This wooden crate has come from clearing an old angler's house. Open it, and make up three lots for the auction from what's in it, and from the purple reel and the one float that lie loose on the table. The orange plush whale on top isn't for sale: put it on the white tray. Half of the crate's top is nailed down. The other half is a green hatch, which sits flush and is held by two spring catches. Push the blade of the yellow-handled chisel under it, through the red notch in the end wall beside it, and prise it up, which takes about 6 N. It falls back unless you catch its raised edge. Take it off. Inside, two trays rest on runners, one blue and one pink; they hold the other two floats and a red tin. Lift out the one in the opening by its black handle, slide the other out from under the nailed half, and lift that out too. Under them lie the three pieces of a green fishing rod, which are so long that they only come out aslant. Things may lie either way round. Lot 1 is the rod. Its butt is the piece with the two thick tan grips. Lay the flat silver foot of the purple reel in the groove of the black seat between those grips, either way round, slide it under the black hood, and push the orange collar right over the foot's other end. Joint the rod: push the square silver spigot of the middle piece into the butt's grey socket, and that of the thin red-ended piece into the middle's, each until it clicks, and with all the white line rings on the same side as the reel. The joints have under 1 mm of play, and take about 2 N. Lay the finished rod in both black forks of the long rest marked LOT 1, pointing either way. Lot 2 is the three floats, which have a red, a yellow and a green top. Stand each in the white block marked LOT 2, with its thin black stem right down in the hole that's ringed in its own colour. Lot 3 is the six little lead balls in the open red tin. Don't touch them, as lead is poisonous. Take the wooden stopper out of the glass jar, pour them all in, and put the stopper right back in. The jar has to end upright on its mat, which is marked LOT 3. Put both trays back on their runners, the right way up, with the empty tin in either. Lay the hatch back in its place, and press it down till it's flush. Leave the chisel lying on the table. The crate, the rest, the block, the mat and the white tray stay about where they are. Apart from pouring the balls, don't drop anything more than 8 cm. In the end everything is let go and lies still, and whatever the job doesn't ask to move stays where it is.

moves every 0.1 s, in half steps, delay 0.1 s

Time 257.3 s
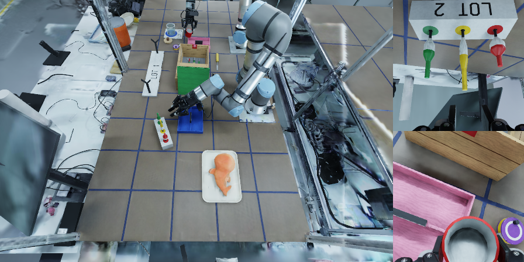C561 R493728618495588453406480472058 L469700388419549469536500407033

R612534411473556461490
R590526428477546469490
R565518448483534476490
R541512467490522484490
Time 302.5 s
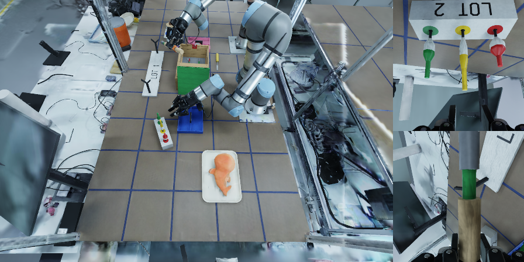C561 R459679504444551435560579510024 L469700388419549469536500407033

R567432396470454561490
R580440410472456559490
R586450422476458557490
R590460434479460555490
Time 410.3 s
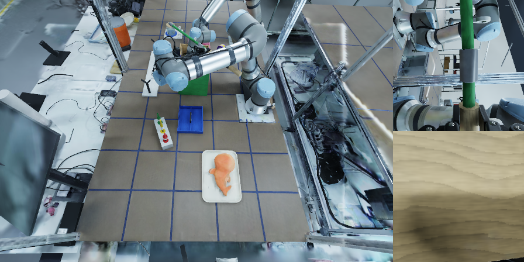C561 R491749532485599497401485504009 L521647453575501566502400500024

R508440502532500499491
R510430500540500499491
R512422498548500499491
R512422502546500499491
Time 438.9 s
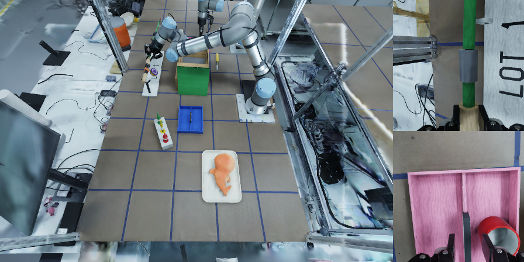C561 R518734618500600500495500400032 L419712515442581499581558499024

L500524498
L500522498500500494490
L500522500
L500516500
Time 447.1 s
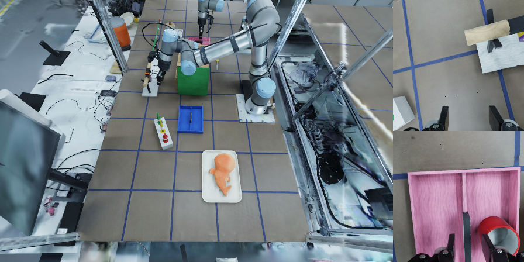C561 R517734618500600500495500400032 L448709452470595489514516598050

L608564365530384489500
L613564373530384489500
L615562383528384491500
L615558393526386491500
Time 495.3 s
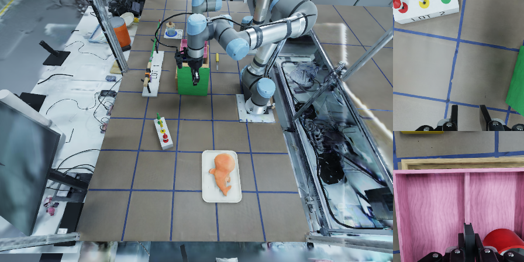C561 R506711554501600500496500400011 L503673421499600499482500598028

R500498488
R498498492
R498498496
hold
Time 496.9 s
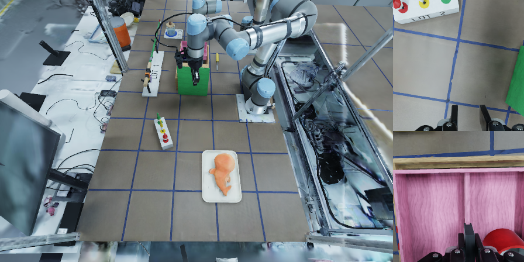C561 R506714552499600500496500400011 L503673421499600499482500598028

R504514500
R504514500
R502514498
R502514498
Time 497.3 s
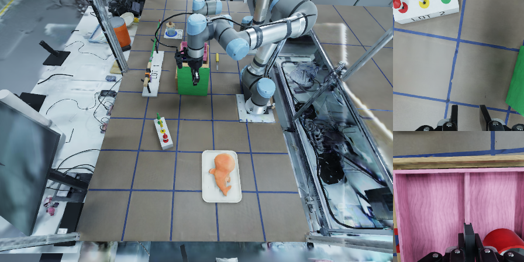C561 R506715552499600500496500400011 L503673421499600499482500598028

R502514498
R502512500
R504512500
R504512500
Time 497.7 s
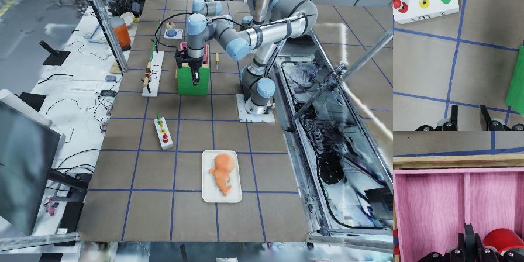C561 R506716552499600500496500400011 L503673421499600499482500598028

R504512500
R502510500
R502510500
R502510500
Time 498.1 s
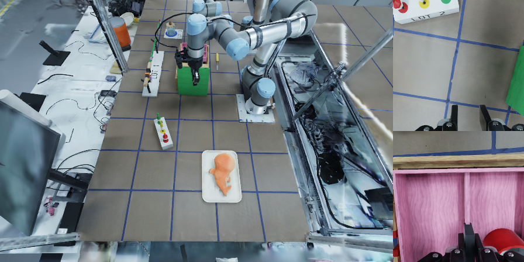C561 R506718552499600500496500400011 L503673421499600499482500598028

R502510500
R502510500
R502510500
R504510500
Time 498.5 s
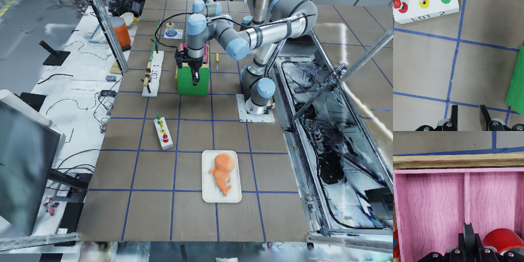C561 R506718552499600500496500400011 L503673421499600499482500598028

R504508500
R504506500
R502504500
R502504500
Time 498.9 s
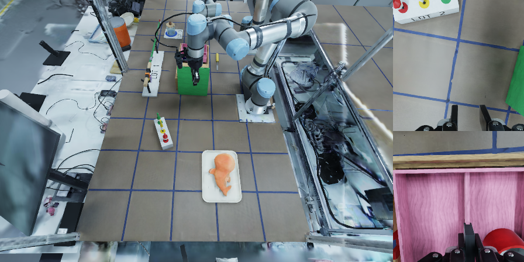C561 R506719552499600500495500400011 L503673421499600499482500598028

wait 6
R500506500
R500514500
R500522500
R500528500
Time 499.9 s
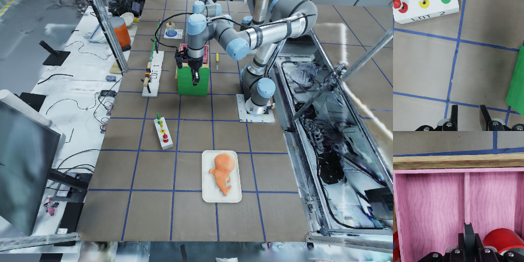C561 R507720552499600500495500400011 L503673421499600499482500598028

R500530500
R500530500
R500528500
R500522500
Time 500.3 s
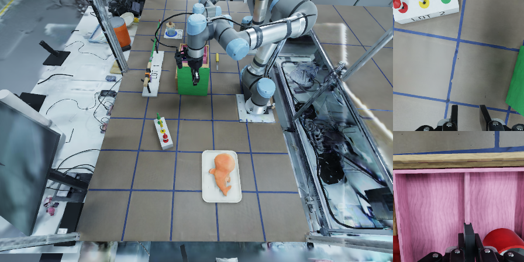C561 R507724552499600500495500400011 L503673421499600499482500598028

R500520500
R500518500
R500518500
R500518500
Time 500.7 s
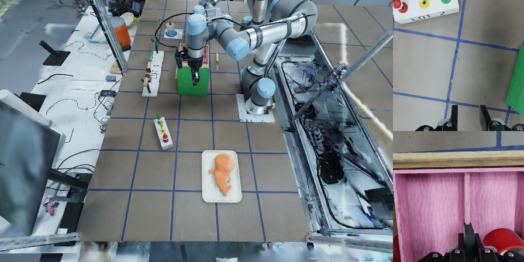C561 R507726552499600500495500400011 L503673421499600499482500598028

R500516500
R500516500
R500514500
R500512500
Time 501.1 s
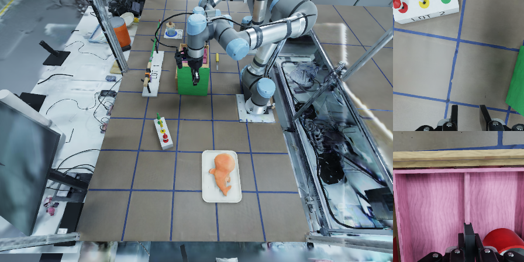C561 R507728552499600500495500400011 L503673421499600499482500598028

R500510500
R500510500
R500510500
R500508500
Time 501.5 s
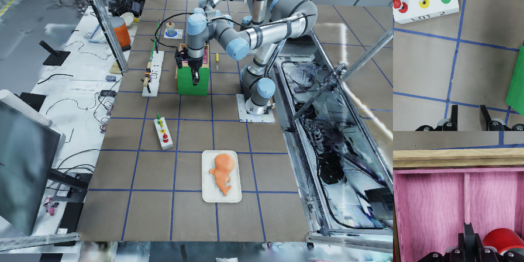C561 R507730552499600500495500400011 L503673421499600499482500598028

R500508500
R500508500
R500508500
R500508500
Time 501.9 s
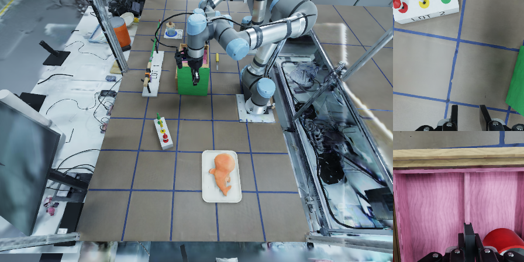C561 R507731552499600500495500400011 L503673421499600499482500598028

R500508500
R500508500
R500508500
R500506500
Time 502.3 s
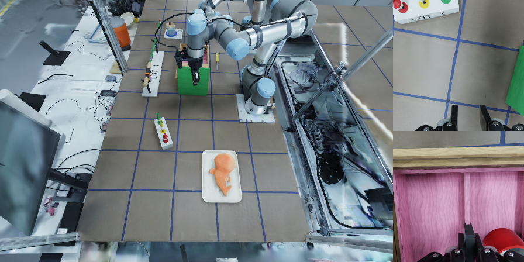C561 R507732552499600500495500400011 L503673421499600499482500598028

R500504500
hold
hold
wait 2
R500500500500500500514
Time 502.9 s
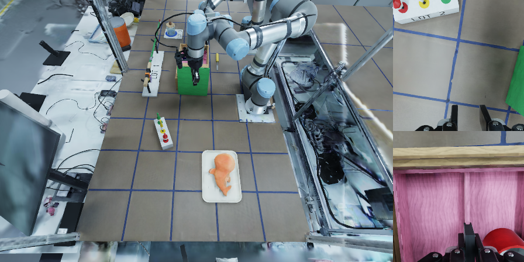C561 R507732552499600500495500400011 L503673421499600499482500598028

R500500500500500500513
R500500500500500500513
R500500500500500500513
R500500500500500500509
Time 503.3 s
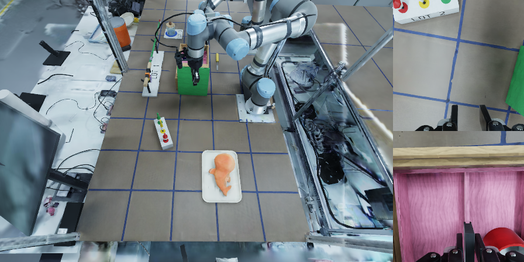C561 R507732552499600500495500400019 L503673421499600499482500598028

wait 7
R500466500
R500432500
R500390500
R498358500
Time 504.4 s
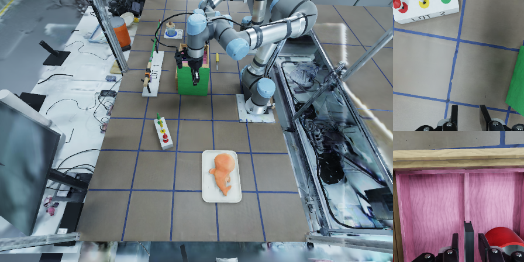C561 R507730552500600500495500400023 L503673421499600499482500598028

R500348500
R500346500
R500384500
R500420500
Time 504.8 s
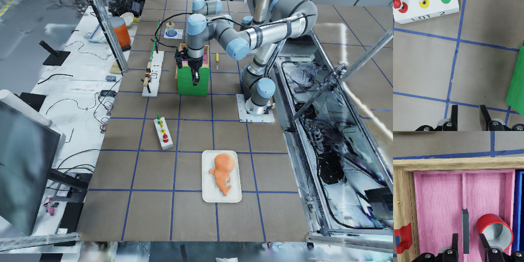C561 R507713552500600500495500400023 L503673421499600499482500598028

R500454500
R500474500
R500486500
R500492500
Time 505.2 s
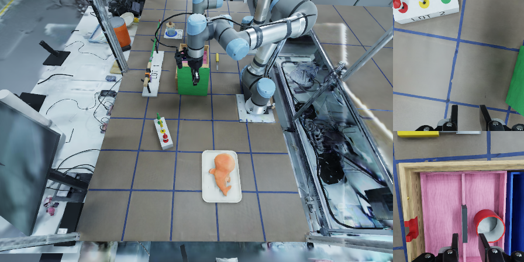C561 R507706552500600500495500400023 L503673421499600499482500598028

hold
hold
hold
hold
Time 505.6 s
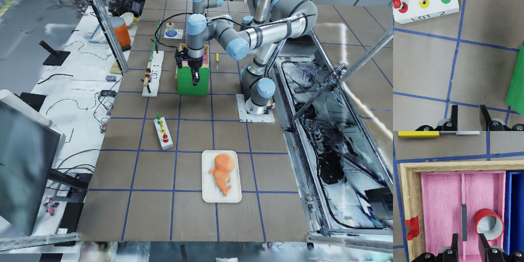C561 R507704552499600500495500400023 L503673421499600499482500598028

hold
hold
R500504500
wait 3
R491494472496500500500
R473478401488500502500
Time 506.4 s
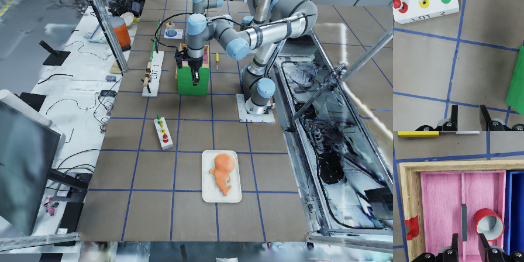C561 R507705552499600500496500400023 L503673421499600499482500598028

R455456301478500505500
R450438201466500505500
R461446237470500503500
R477460303478500503500
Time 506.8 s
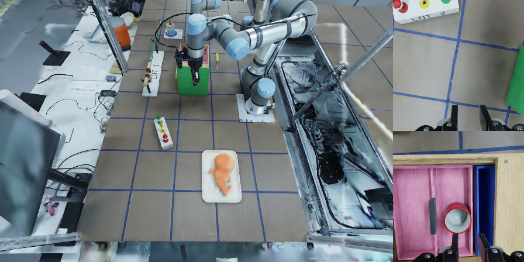C561 R502701532498600493496492400023 L503673421499600499482500598028

R494458274476500501500
R509458254474500499500
R510464292478498499500
R517470315480498497500
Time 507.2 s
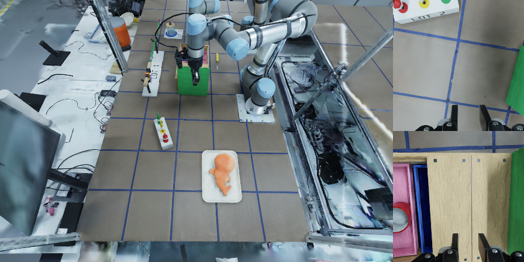C561 R500696505498598482496482402023 L503673421499600499482500598028

R515480380486498496500
R510486426492500498500
R507490460
R503494480
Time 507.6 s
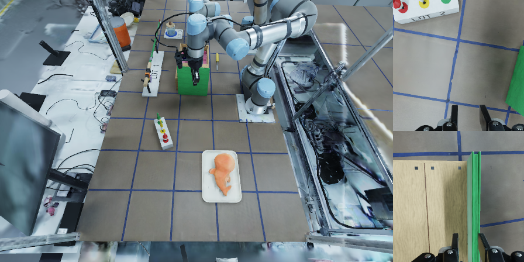C561 R502694487499597476496476403023 L503673421499600499482500598028

R502496490
R500496496
R500496498
hold
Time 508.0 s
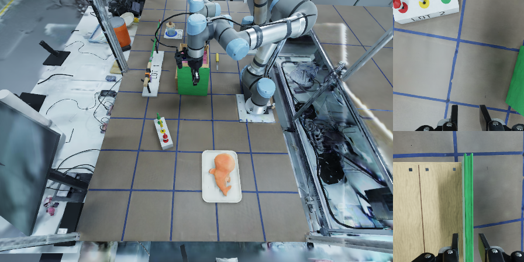C561 R502693486499597475496475403023 L503673421499600499482500598028

hold
hold
hold
R498510498500500500514
R498518494500500500514
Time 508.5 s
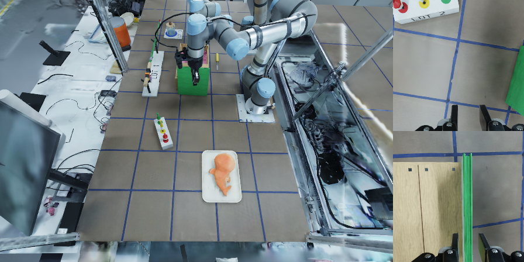C561 R502693485499597475496475403023 L503673421499600499482500598028

R498526492500500500514
R500532490500500500514
R500534490500500500505
R500532490
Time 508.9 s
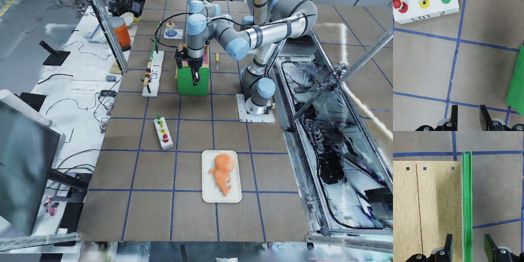C561 R502695485499597475496475403037 L503673421499600499482500598028

R500528490
R500526492
R500524492
R500522494
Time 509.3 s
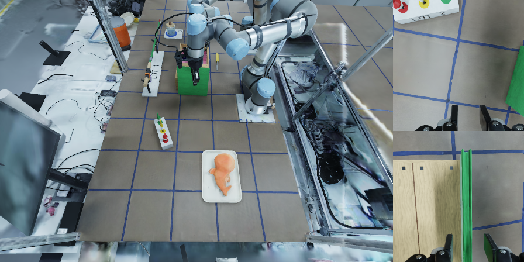C561 R502698483499597475496475403037 L503673421499600499482500598028

R500522494
R500520496
R500518496
R500516496
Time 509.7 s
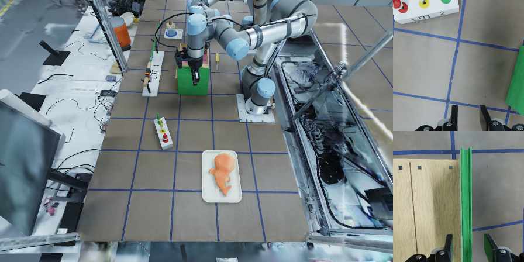C561 R502700483499597475496475403037 L503673421499600499482500598028

R500516498
R500514498
R500514498
R500514498
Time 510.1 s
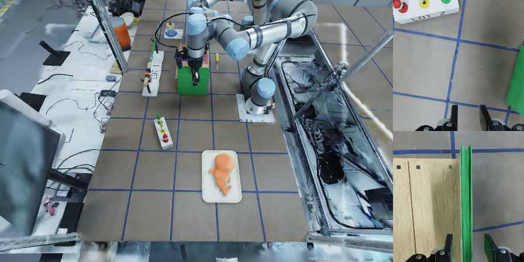C561 R502702482499597475496475403037 L503673421499600499482500598028

R502512498
R502512498
R502510498
R500512498
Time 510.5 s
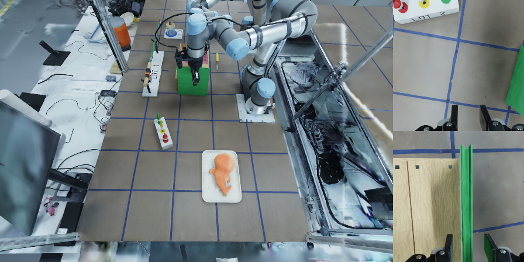C561 R502703482499597475496475403037 L503673421499600499482500598028

R500512498
R500512500
R500512500
R500512500
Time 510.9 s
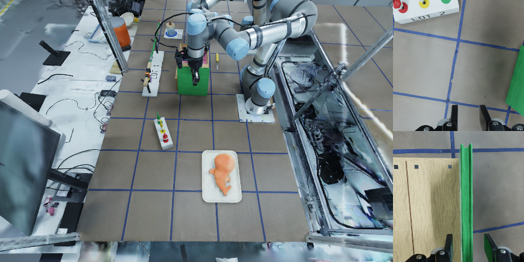C561 R502704482499597475496475403037 L503673421499600499482500598028

R500512498
R502510498
R502508500
R502508500
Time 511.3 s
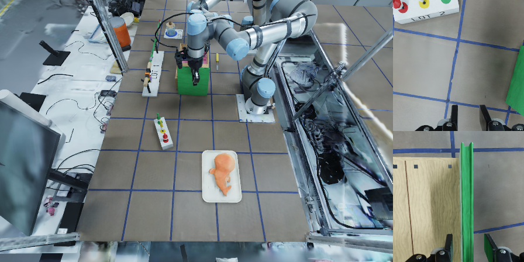C561 R502704481499597475496475403037 L503673421499600499482500598028

R500506500
R500506500
R500504500
hold
hold
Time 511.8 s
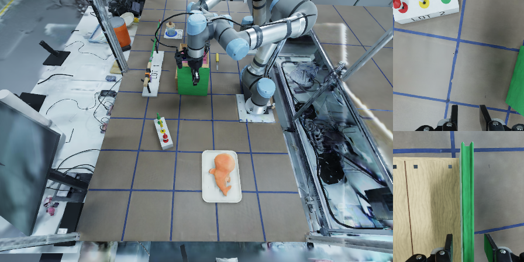C561 R502705481499597475496475403037 L503673421499600499482500598028

hold
hold
R500500500500500500462
R500500500500500500462
R500500500500500500462
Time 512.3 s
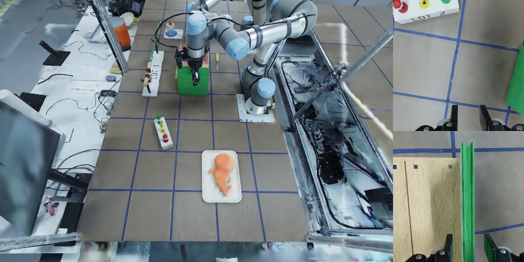C561 R502705481499597475496475403037 L503673421499600499482500598028

hold
R500500500500500500473
R500500500500500500487
R500500500500500500487
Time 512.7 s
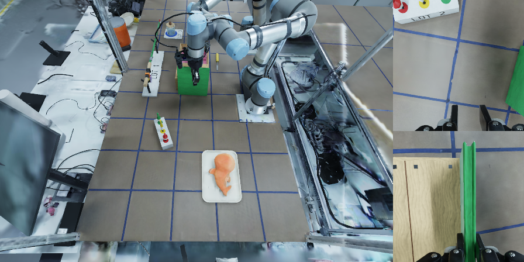C561 R502705481499597475496475403013 L503673421499600499482500598028

R500500500500500500487
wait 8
R500462500
R500424500
R500376500
R500338500
R500322500
R500358500
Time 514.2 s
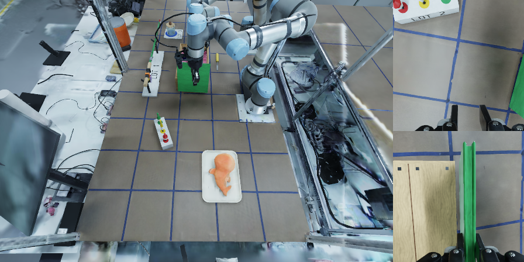C561 R502694481499597476496476403013 L503673421499600499482500598028

R500358500
R500376506
R500382510
R503406520496500502490
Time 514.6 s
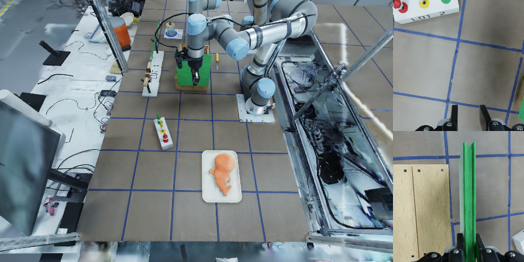C561 R502678481499597476496476403013 L503673421499600499482500598028

R501430530
R501448538
R501464536
R501476540
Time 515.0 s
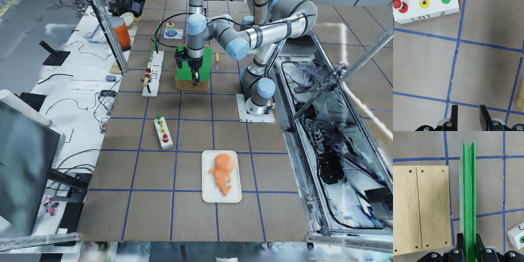C561 R502669484499597475496475403013 L503673421499600499482500598028

R501486544496500502490
R501490546
R501494550
R501494550496502502490
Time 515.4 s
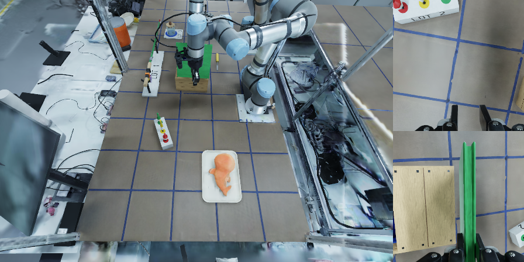C561 R502667489499596474496474404013 L503673421499600499482500598028

R501496550
R501496550496502502490
R499496550496500502490
R499496550494500504490
